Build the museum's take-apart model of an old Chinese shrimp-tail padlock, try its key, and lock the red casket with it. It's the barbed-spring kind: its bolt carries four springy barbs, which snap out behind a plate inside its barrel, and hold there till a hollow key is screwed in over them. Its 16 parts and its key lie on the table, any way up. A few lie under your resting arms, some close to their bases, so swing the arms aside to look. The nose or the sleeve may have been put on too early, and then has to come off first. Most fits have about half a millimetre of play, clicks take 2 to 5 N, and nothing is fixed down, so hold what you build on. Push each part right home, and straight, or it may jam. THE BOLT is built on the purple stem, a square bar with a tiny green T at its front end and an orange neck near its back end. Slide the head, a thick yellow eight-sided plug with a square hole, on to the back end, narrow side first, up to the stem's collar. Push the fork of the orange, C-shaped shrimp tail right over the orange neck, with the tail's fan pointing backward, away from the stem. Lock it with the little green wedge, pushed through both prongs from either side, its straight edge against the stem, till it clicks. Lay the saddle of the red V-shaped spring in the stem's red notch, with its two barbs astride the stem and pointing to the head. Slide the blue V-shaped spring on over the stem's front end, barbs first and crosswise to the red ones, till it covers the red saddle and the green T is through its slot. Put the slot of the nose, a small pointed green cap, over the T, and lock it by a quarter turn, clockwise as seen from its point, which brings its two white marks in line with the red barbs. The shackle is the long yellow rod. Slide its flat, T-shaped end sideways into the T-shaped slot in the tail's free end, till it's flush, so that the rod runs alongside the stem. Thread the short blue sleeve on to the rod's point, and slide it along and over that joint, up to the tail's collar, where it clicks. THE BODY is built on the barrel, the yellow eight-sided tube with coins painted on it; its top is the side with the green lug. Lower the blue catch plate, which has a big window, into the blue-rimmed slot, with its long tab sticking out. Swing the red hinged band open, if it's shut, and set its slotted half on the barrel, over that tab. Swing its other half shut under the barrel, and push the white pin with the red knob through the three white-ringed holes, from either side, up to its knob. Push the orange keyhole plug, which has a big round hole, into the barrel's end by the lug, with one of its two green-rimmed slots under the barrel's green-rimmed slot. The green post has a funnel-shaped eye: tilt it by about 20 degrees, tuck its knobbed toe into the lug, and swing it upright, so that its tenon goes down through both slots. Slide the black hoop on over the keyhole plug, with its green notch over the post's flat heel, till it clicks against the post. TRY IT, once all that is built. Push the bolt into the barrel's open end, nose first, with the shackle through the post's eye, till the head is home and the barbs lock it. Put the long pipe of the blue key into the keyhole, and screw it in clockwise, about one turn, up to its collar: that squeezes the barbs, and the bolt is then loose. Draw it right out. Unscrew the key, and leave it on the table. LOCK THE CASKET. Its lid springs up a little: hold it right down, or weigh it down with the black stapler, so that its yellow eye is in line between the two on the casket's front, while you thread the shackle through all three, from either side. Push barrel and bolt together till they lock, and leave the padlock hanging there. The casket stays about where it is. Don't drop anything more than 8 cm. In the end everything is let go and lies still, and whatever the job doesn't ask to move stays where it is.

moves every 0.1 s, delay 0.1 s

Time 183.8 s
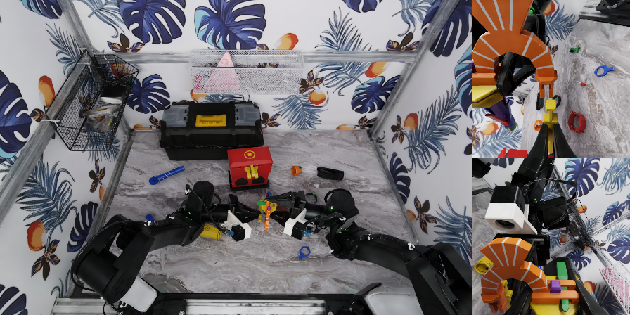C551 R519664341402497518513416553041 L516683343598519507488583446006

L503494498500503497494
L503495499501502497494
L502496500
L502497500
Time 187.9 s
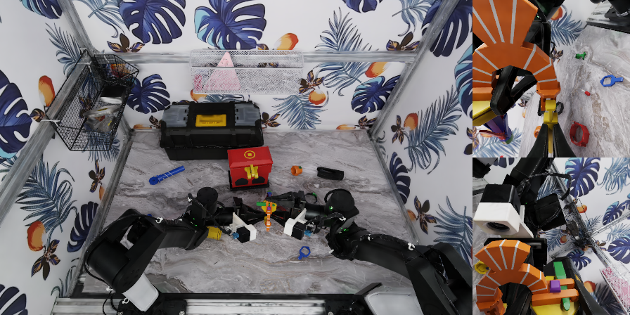C551 R519664341402497518513416553041 L520683342599512508494582443006

L501496500
L501497500
L501497500
L501497500
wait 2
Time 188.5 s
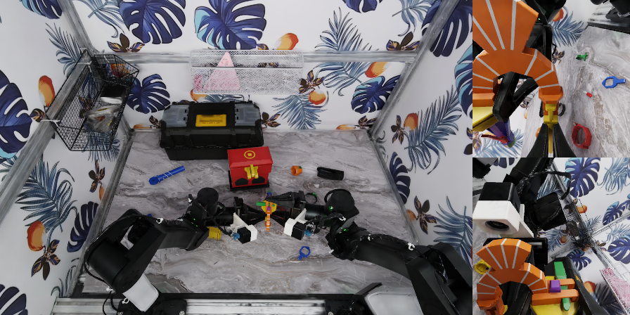C551 R518664341402497518513416553041 L521682342599511508495583444006

hold
L500500501500500499494
L502500500500500498494
L503499499499499496494
L504499498499499496494
L502499498499499497494
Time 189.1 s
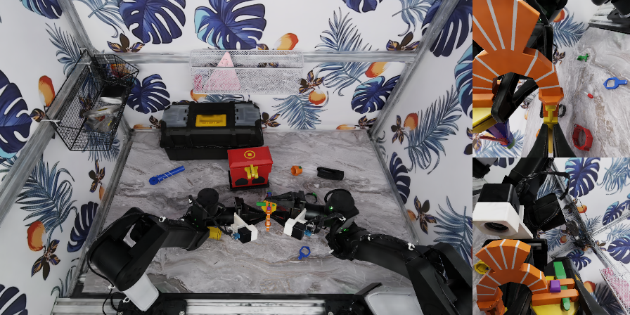C551 R518664341402497519513416553041 L521682342599509508496583444006

hold
hold
hold
hold
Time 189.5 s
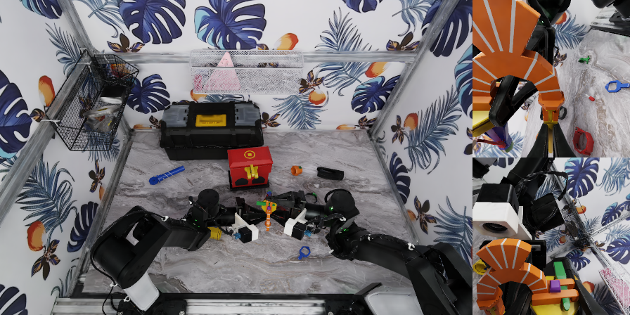C551 R518664341402496519513416553041 L522681342599508508498582443006

hold
hold
hold
hold
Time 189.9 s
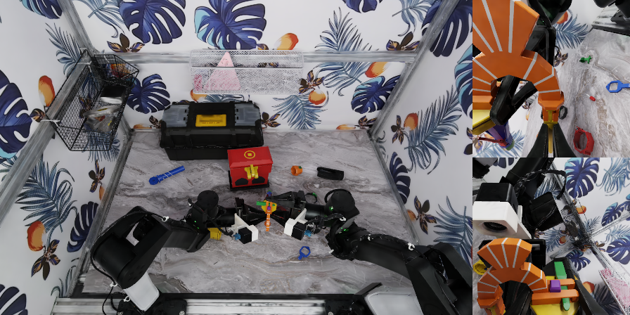C551 R518664341402496518513416553041 L522681342599507509499582443006

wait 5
L499500500
hold
hold
hold
hold
L500500500500500500514
L500500500500500500512
L500500500500500500510
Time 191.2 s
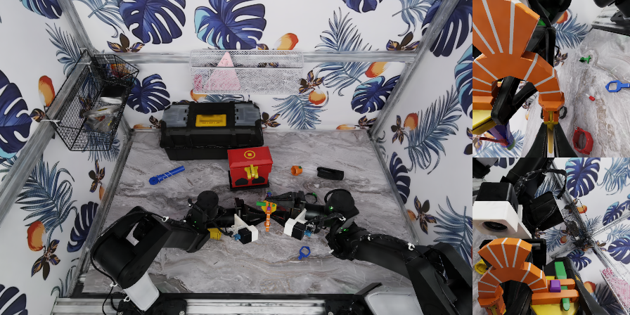C551 R518665341402497518512417554041 L522681341599507509499582443013

R500497500
R500496500
R500496500
R500496500
R500496500
R500496500
R500497500
R500497500
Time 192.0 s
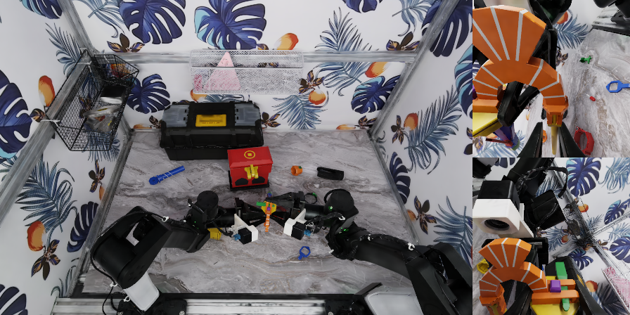C551 R518665341402498518512417554041 L522681341599507509499583444018

R500498500
hold
hold
hold
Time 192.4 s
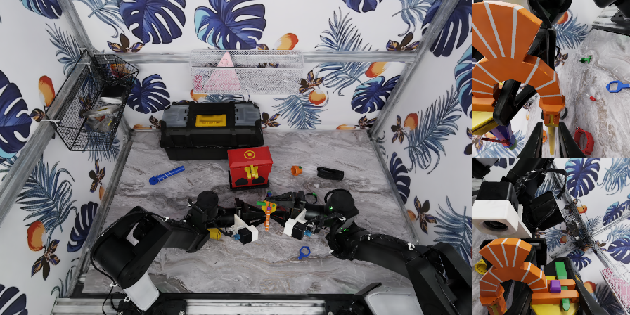C551 R518664341402497518513416553041 L522681341599507509499583444018

hold
hold
R500501505491503501490 L480506500493499502517
R500502510482505502490 L461511500486497504517
R500503513474507504490 L455517519475488506509
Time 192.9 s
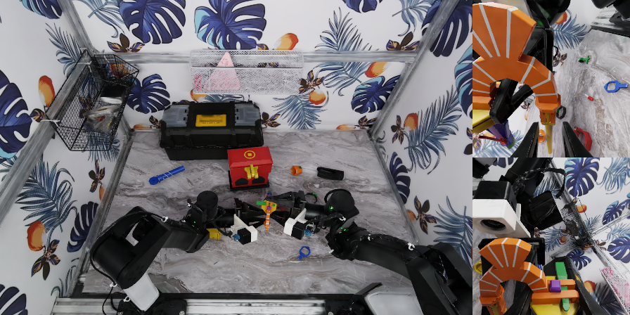C551 R519664341402497520514418555041 L519682341599508509499581441030

R499505515470508504490 L461518536468480507500
R498505515468508505490 L470524546461476507500
R497505515468508506490 L473527551458472508500
R497505514468508506490 L470527552458469507500
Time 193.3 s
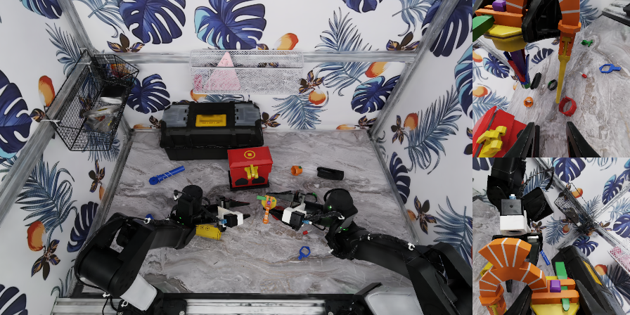C551 R519665345404498528522434572041 L507687352595520524507561421034

R498506514468508507490 L467531550457467507500
R498505514468508507490 L461536544456466507500
R498505514468509508490 L457539540456465507500
R498505514468509508490 L452538534457464506500
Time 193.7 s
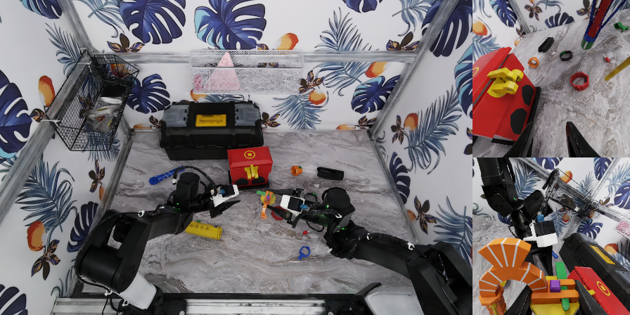C551 R519666349407500536533457584041 L497693367583538540531529409034

R498506514469509509490 L450536530458463506500
R499506514469509509490 L446534522459461506500
R499506513470509510490 L445533517460461506500
R499506512470509510490 L441531510461460506500
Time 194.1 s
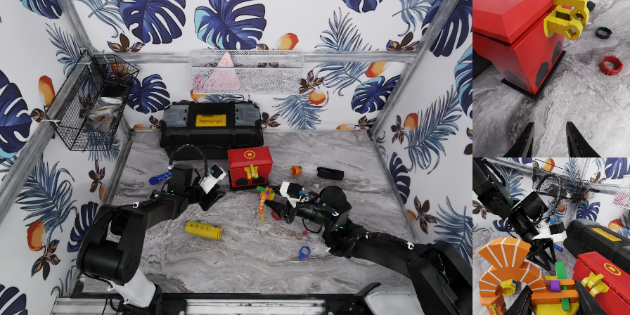C551 R519667353410504544543484589041 L483701376565559548561497421034

R499506512471509511490 L440530505462460506500
R500505512471510511490 L438527497463459507500
R500505512471510512490 L438524491463459508500
R500504511473510512490 L437520483464458509500
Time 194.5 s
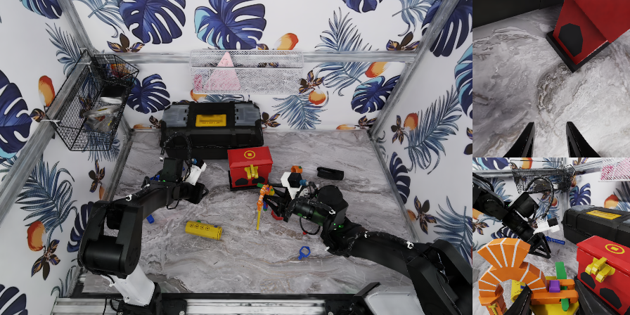C551 R519669356415508552552512585041 L466708379543578545587479455034

R500503511474510512490 L436517478465458509500
R500504510476510512490 L436513470465457510500
R500503509477509512490 L436509465465457511500
R500503508478509512490 L437503458466457513500
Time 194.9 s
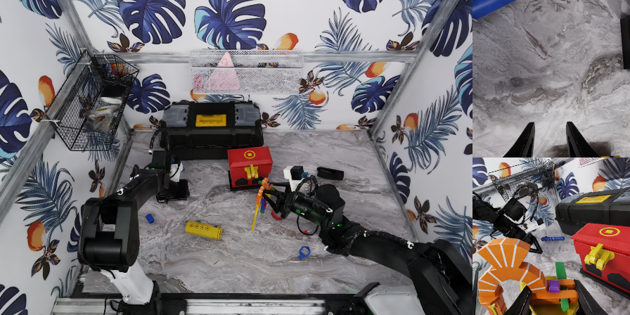C551 R520670359419511558558536573041 L447710376521593532598478501034

R499502508480508511490 L439498453466458514500
R498501507483507510490 L441493454470460515500
R498500506486506509490 L443489458473462515500
R498500504488505508490 L455505464478471512500
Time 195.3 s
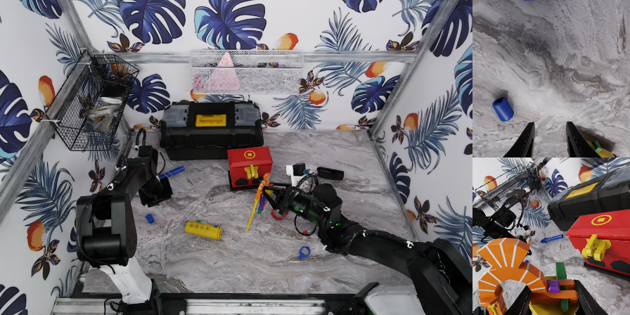C551 R520672361423514563559553561041 L430708367502599511590493544034

R497498503490504507490 L466521469482480509500
R496497502493502505490 L481523476486489506500
R496496502496501504490 L489517482490494504500
R497497501497500502490 L493508489494497504500
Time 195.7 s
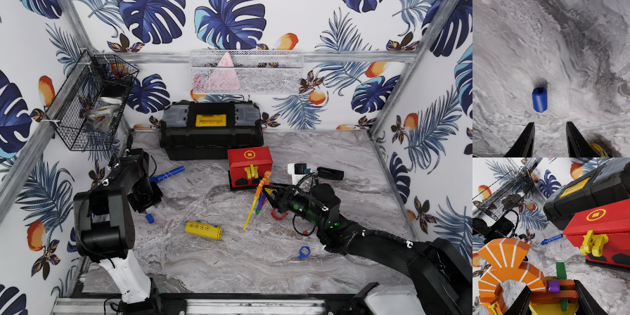C551 R521672362425516565559561553041 L421711361495600497579505561034

R497498500 L493504491495498503500
R496497500 L493504491495499503500
R496496500 L494504491495499503500
R497496500 L495504491496499503500
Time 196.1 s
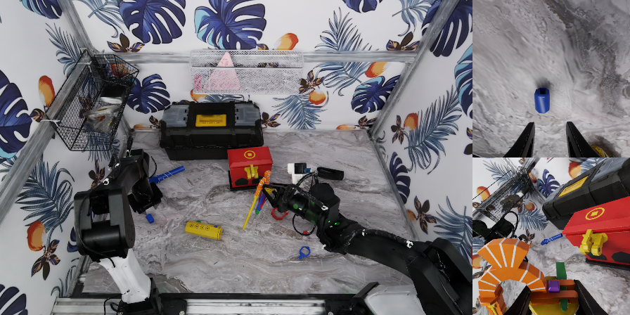C551 R520672362426517565559562552041 L421711361494600496578507562034

R498499499 L497504492496499502500
L498503494497500501500
L499501497
hold
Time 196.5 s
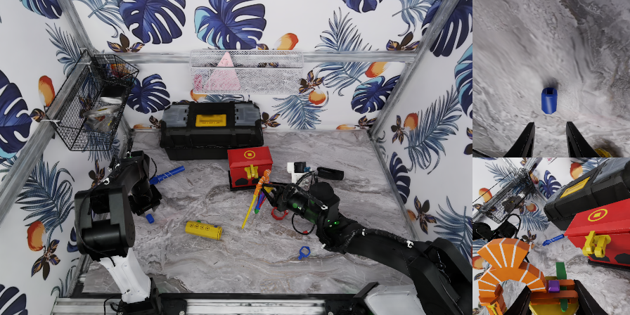C551 R520671363425516565558563552041 L420712359492599493577511562034

hold
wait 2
L499507500502501498500
L498514499503502496500
L498519500505503494500
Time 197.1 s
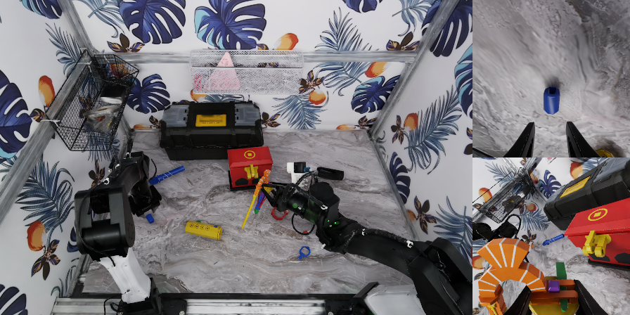C551 R520671362425516564558563552041 L419713358492599492577512563034

L499517505508504494500
L501513510509504494500
L502510513508504496500
L502507514508503497500
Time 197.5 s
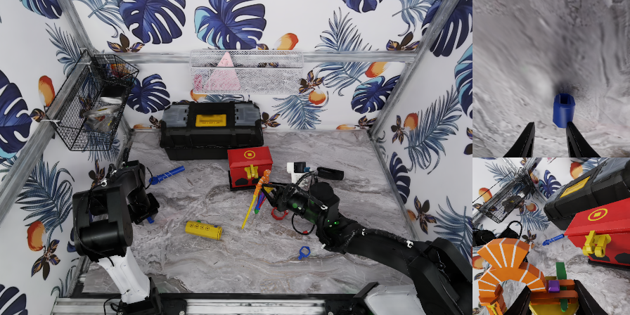C551 R520671362425516564558563552041 L418719355496600492578508562034

L503507512506503498500
L503509510505502498500
L502510508504502498500
L502512507503502498500
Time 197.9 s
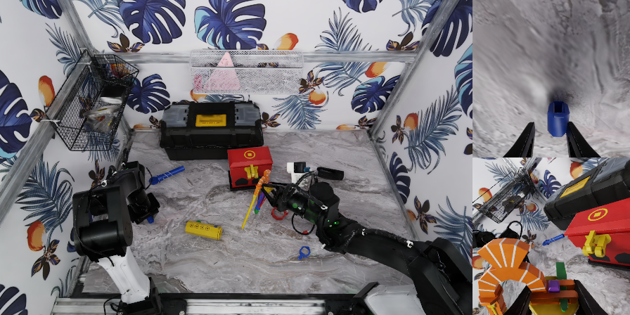C551 R520671362425516564558563552041 L418721356497600496579505561035

L502508507503502498500
L502504508504502499500
L502501508504502499500
L502501508503501498500
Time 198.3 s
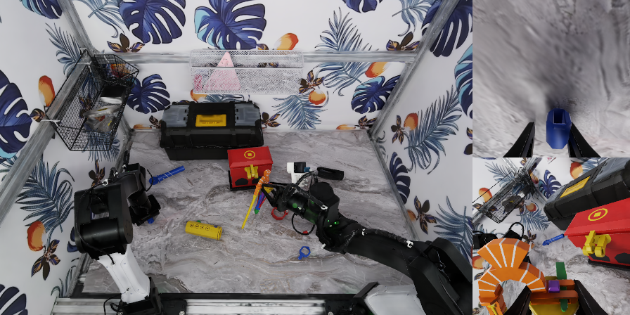C551 R520671362425516564558563552041 L418724356497600495579505561035

L502500508503501498500
L502500508503502498500
L502499507503501499500
L501499506
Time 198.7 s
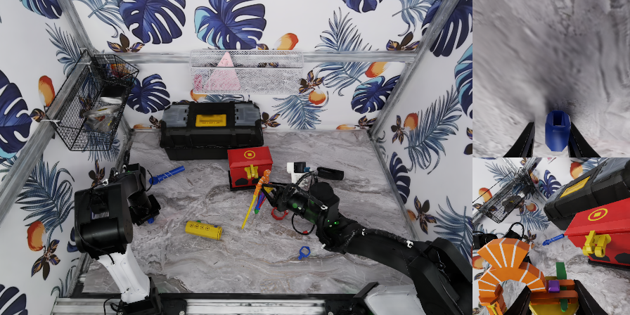C551 R520671362425516564558563552041 L418724357497600496579505561035

L501499504
L501499503
L500499502
hold
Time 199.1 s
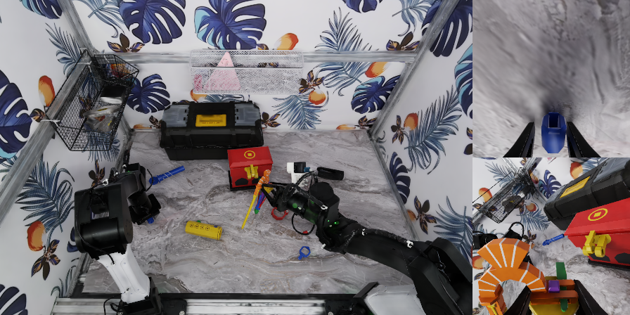C551 R520671362425516564558563552041 L418724358498600498579503561035

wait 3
L500499501500500500465
L500499501500500500466
L500500500500500500481
L500500499500500500481
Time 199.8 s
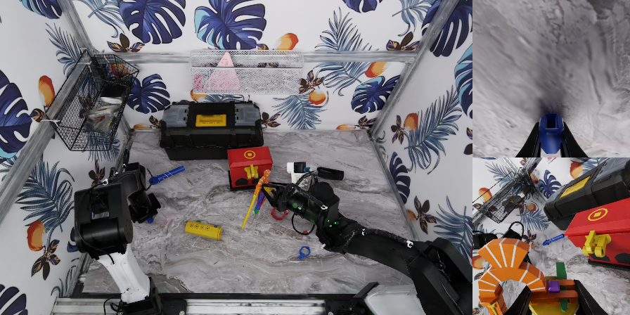C551 R520671362425516564558563552041 L418724358497600498579503561020

L500501499500500500481
L500501499
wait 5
L501501498
L501501498
L501501498
L501500498
hold
hold
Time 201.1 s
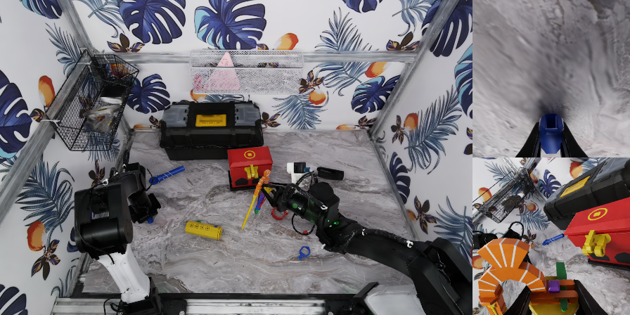C551 R520672362425516564558563552041 L418724358497600498579503561020

hold
R496500502499498499490 L502482502501502501490
R492500504498497498490 L504465505503503502490
R493499504498497498490 L526458514511512504490
R494494503 L547455525520521506490
R496491502 L567464521524529506490
R496491502 L573475513524530506490
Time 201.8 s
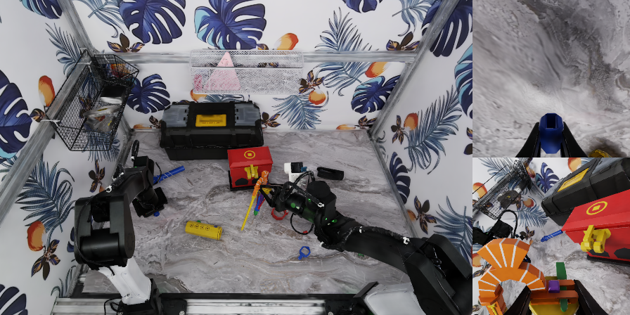C551 R519674363425520563559563550041 L429714361496599510588499548020

R497490502 L571480505524529505490
R497490502 L571479504526528503490
R497491502 L570475500529527500490
R499495501 L570473496530527497490
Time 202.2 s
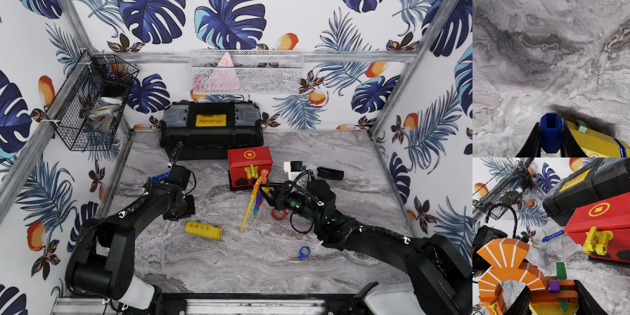C551 R518673363424519562558564551041 L454710358501596529599495513020

R500498500 L569472489529527494490
L568470484529527492490
L565470477528526489490
L562470471527525487490
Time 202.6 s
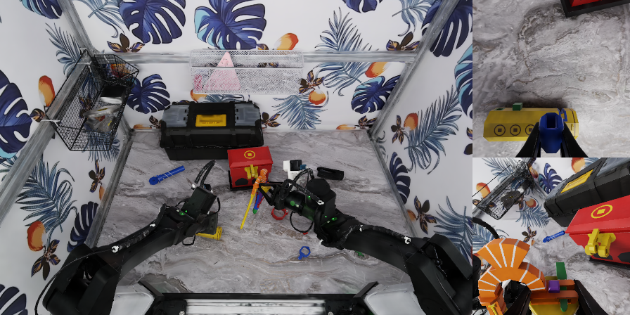C551 R518672363424519562558563552041 L477706348520586547597490477020

L554471469523523486490
L548472469521521486490
L538470478517517487490
L532469485513513488490
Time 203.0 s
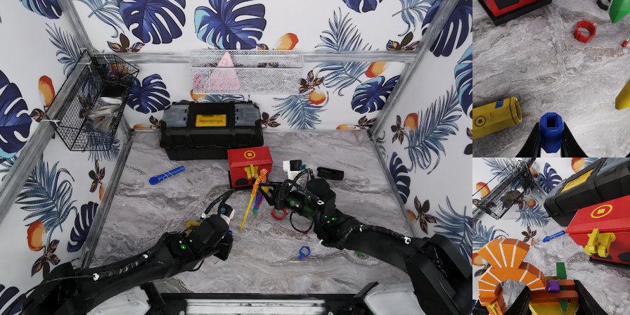C551 R518672363424519562558563552041 L493702333544574551584486448020

L522472498510507491490
L514478504508503493490
L510482506506501494490
L508483506506500494490
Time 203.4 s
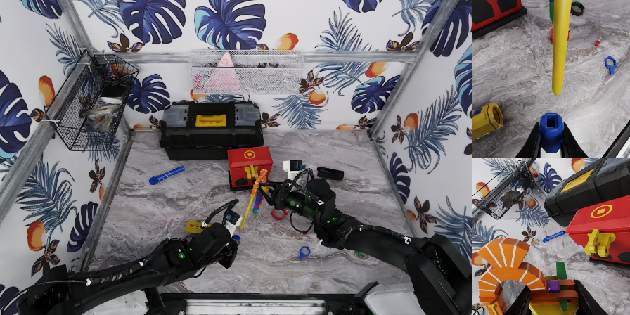C551 R518672363424519562558563552041 L497699329551570550579485440020

L508483506505500495490
L508484506505500495490
L507485506505500495490
L506487505504499496490
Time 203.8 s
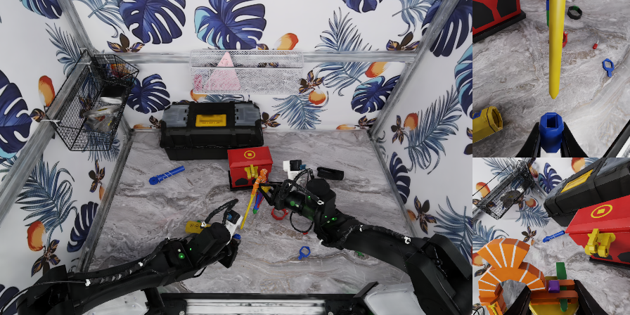C551 R518672363424519562558563552041 L498698329553568551578485439020

L504490504503499497490
L502494502
L501496502
L501497501
